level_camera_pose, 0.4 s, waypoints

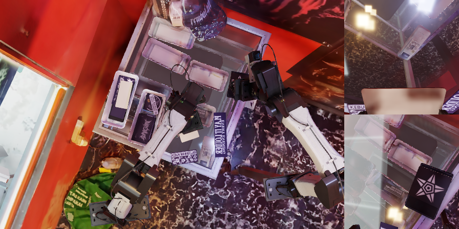R 227 1185 212, -32 88 36, 95 27 19, 75. L 49 1276 68, 16 96 -23, 95 -9 31, 63. Camera 1333, 0 100 9, 100 0 0
R557796303468588536595527519075 L512819267516596477595491531063

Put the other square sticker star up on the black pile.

R552792294447575540583534545079 L514809271534590474585482549062
